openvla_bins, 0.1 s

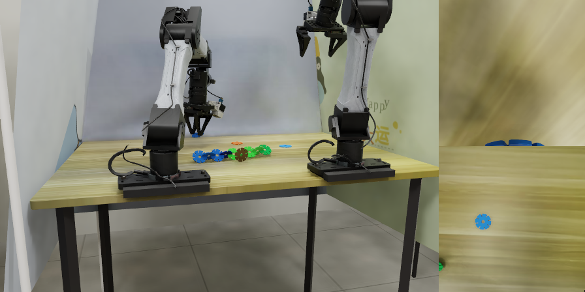R 299 -288 1159, -10 79 60, 97 -5 24, 94. L -75 -48 1237, -5 99 16, 67 15 -72, 38. Camera 262, 0 -98 -21

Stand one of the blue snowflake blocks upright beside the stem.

128 128 128 128 128 128 255 132 128 118 137 119 118 87
